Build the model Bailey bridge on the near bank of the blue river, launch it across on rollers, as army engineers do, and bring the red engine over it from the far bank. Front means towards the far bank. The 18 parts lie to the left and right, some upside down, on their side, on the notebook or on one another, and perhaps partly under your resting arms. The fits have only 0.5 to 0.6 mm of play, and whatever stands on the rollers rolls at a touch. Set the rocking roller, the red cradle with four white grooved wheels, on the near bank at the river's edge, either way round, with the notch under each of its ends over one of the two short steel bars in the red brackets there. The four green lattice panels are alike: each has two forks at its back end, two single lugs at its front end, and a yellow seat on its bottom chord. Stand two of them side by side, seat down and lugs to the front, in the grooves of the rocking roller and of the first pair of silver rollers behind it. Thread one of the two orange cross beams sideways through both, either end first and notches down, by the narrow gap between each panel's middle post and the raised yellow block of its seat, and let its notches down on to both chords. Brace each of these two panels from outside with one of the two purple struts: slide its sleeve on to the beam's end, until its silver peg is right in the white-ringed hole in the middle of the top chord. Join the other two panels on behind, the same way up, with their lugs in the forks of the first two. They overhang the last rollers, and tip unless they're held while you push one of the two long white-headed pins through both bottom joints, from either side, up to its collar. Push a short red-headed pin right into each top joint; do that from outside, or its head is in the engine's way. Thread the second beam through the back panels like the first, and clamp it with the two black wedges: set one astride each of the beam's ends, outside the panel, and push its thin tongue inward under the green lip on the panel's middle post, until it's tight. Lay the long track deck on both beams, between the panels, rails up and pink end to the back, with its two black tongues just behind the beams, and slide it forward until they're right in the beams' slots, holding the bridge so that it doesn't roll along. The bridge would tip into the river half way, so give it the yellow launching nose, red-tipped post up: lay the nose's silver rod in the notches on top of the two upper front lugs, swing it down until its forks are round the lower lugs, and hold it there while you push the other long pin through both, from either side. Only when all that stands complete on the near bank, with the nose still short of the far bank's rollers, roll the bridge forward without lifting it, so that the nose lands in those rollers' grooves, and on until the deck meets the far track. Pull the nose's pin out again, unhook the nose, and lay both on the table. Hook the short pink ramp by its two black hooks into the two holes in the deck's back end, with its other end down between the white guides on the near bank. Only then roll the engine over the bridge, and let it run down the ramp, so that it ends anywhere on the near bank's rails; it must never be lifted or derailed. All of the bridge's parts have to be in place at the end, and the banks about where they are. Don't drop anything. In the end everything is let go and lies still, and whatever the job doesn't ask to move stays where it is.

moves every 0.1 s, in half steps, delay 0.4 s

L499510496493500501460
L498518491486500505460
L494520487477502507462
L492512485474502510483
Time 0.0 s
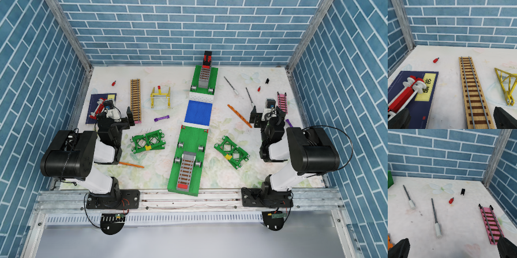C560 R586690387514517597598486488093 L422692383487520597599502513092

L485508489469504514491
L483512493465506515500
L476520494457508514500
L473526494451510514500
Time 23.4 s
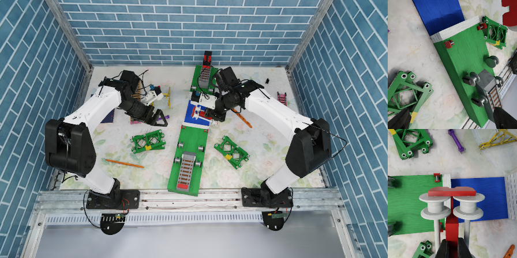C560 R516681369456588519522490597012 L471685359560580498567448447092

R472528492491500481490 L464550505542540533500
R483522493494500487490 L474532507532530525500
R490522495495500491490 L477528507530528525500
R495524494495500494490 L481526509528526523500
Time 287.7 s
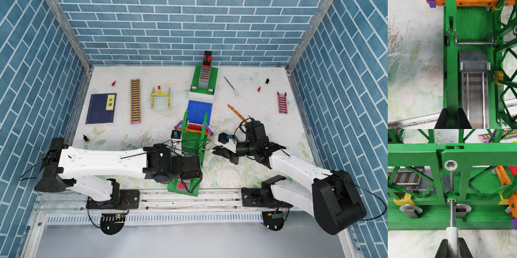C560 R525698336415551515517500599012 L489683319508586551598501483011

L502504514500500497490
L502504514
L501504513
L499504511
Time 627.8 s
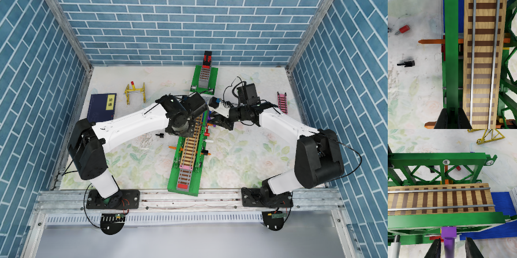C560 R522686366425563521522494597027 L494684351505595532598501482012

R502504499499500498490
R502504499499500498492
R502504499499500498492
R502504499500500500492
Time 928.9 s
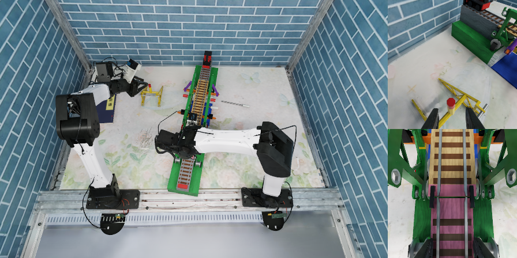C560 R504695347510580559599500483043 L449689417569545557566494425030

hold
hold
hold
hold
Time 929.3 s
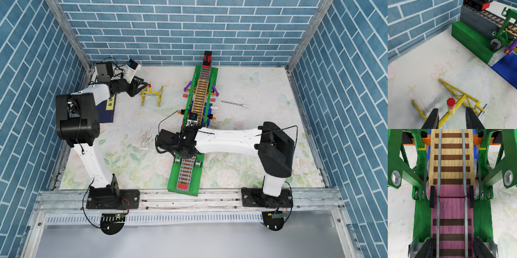C560 R504695347510580559599501483043 L449689417569545557566494425030

R499498498
R496498498503500500490
R496500498504500499490
R497502500506500500490
R500504503507500499490
R500504503510500499490
R498506501510500499490
R498506501510500499490
R497504500509500498490
R499504498507500499490
R499504498506500498490
R499504498
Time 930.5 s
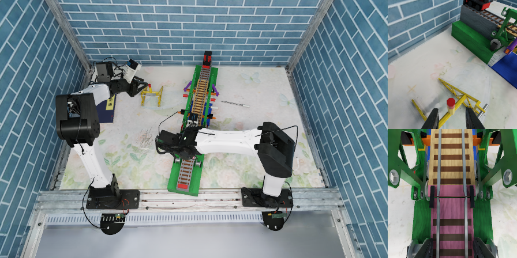C560 R504695347510579561599501483043 L449689417569545557566494425030

R499504498
R499504498
R500506500
R500506500
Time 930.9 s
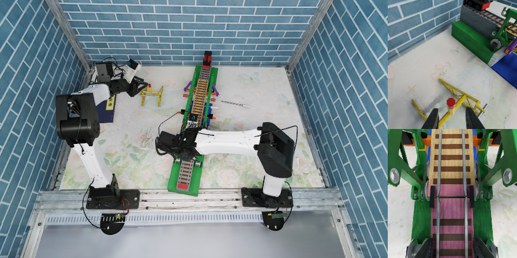C560 R504695347510578562599500484043 L449689417569545557566494425030

R500506500
R498506501
R500506500
R500506500
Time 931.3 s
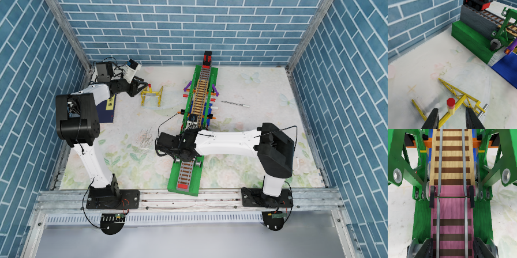C560 R504695347510577563599500484043 L449689417569545557566494425030

R500506500
R500506500
R500506500
hold
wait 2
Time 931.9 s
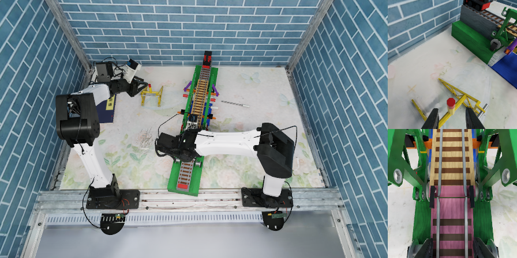C560 R504695347510577564599501483043 L449689417569545557566494425030

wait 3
R500500500500500500514
R500500500500500500508
R500500500500500500507
hold
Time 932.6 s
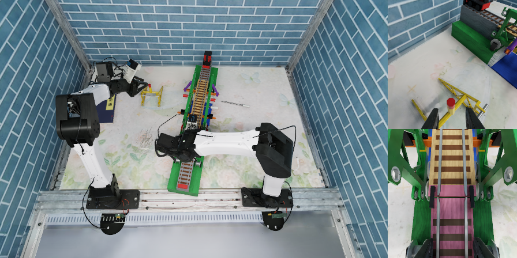C560 R504696347511577563599500483043 L449689417569545557566494425030

hold
hold
hold
R502498499
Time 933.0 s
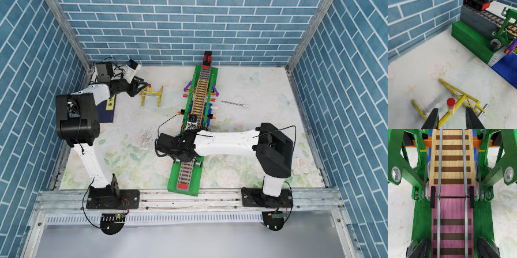C560 R504696347510577563599500483051 L449689417569545557566494425030

R505498496
R503494495
R503492492
R502486487499500498500
R505480485
R503464476
R498450470500502500500
R494442468
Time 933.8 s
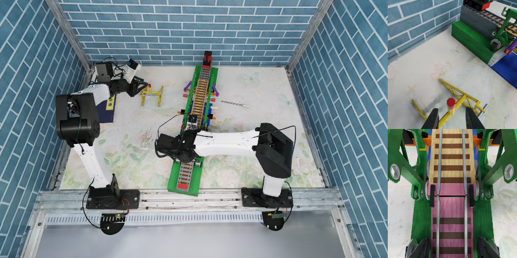C560 R504696346511577563599500484051 L449689417569545557566494425030

R492442473501502504500
R500458484
R505470493
R506478498
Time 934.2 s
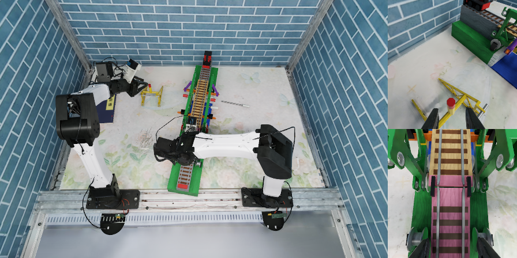C560 R503693343511577563599498484051 L449689417569545557566494425030

R503478500
R500478500
R500478500
R498478501
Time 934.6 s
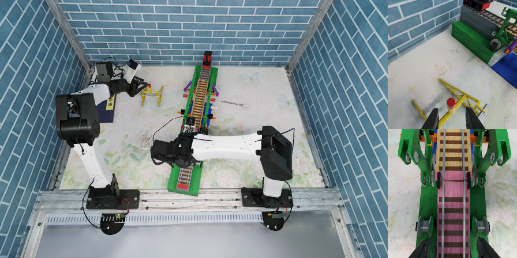C560 R503690340511577563599498484051 L449689417569545557566494425030

R500484500
R500488500
R500490500
R499494498
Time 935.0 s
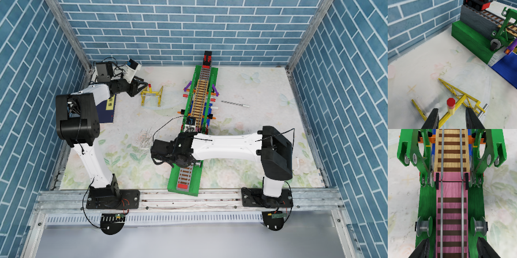C560 R503689340512577563599498483051 L449689417569545557566494425030

R499496498
hold
hold
hold
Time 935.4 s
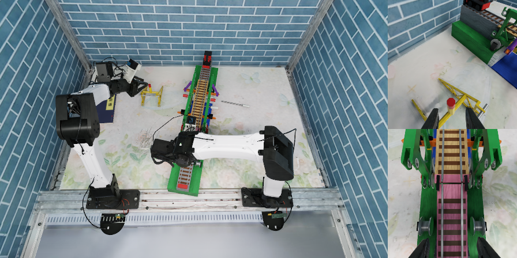C560 R503687340511577563599499483051 L449689417569545557566494425030

hold
R504490502496500498473
R508480501492498497473
R509454511480494499486
R511434519472488501500
R512420548466482506500
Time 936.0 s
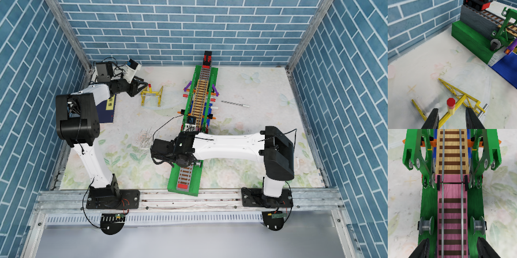C560 R503687340511577563599499483045 L449689417569545557566494425030

R515420569461474510500
R518444572465468509500
R513466566468464509500
R506482556473460508500
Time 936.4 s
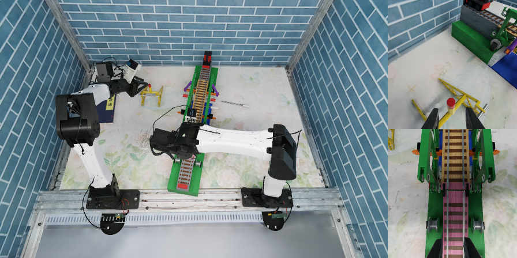C560 R502678343507580559599503485024 L449689417569545557566494425030

R493494535478466508500
R489494542484466512500
R491496553486466512500
R492490570489466518500
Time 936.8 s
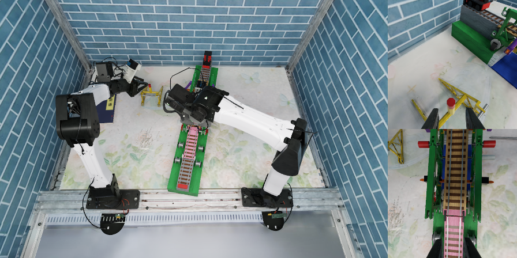C560 R508665357498587549599508489024 L449689417569545557566494425030

R487496562492472515500
R480506562495468515500
R480510571496466517500
R480506587497464521500
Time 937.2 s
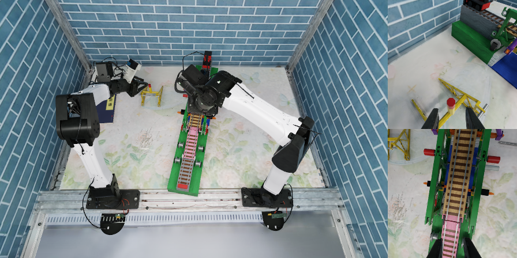C560 R511661365489590542599513500024 L449689417569545557566494425030

R481504575500470518500
R478504575504468520500
R478506578507466520500
R480502592510462523500
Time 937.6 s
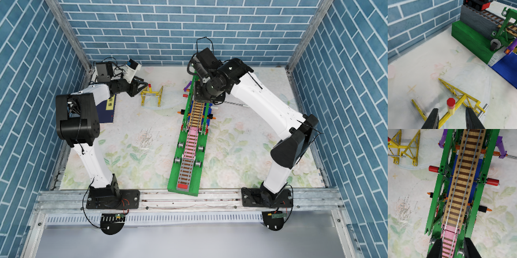C560 R514658374479590539598519508024 L449689417569545557566494425030

R482504582510470521500
R482506582513468521500
R480506584516466521500
R481502599521462524500
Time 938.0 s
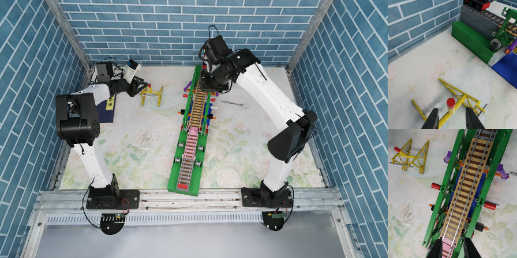C560 R516657385470587538595525517024 L449689417569545557566494425030

R482504582517470520500
R486506584520468520500
R483504587526466520500
R486504597530464522500
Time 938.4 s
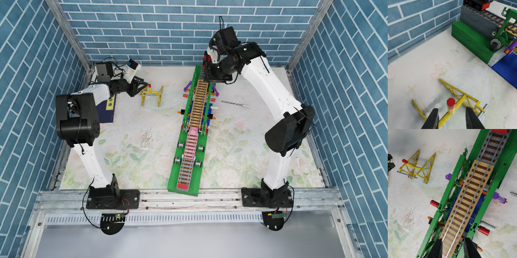C560 R518656396461583539591530527024 L449689417569545557566494425030

R493508607533464522500
R494510612537464521500
R489508600536466519500
R486508597540464518500
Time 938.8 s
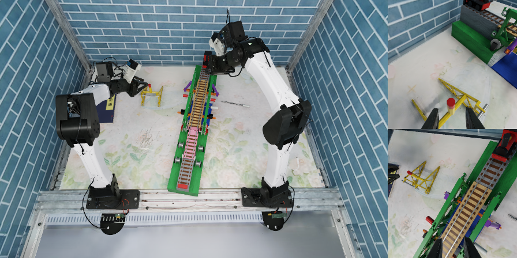C560 R520656407452578541586533538024 L449689417569545557566494425030

R489506600544462517500
R489506584540468515500
R492510582540470513500
R493514580545468511500
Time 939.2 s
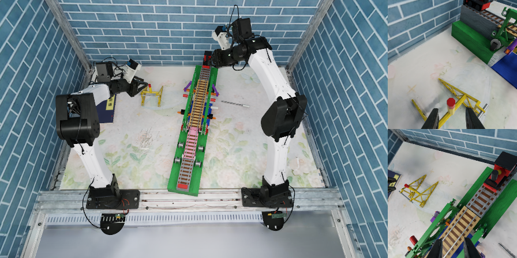C560 R523657421444569545580532550024 L449689417569545557566494425030

R490518586549468510500
R496526586550468509500
R494522566541474507500
R492518555541474507500
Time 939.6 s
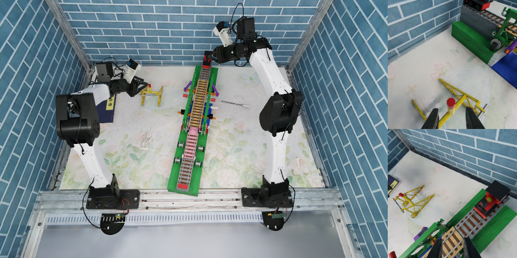C560 R524658432437560549573527562024 L449689417569545557566494425030

R490514546539476508500
R490516543538478507500
R492536536529480506500
R494554529521482503500
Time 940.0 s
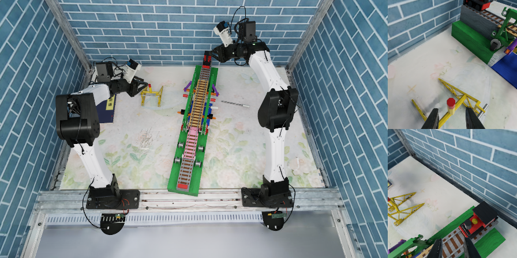C560 R524662441432551552568517572024 L449689417569545557566494425030

R494560524515484502500
R496556520514484504500
R496546517511486504500
R499548514510486502500
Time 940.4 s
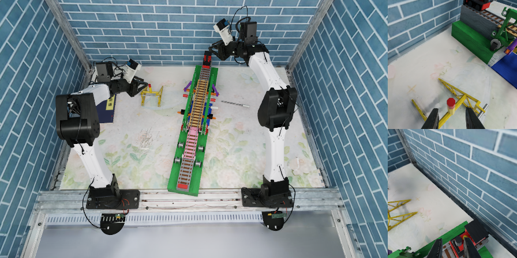C560 R524659446428542556564506577024 L449689417569545557566494425030

R498550513508486503500
R498554510505488503500
R498552510503488503500
R499546508503488503500
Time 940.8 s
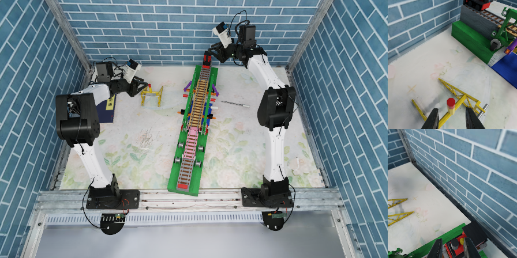C560 R523662447427539556562502579024 L449689417569545557566494425030

R499540508504488505500
R499538508504488505500
R499538508504490505500
R498538507501492502500
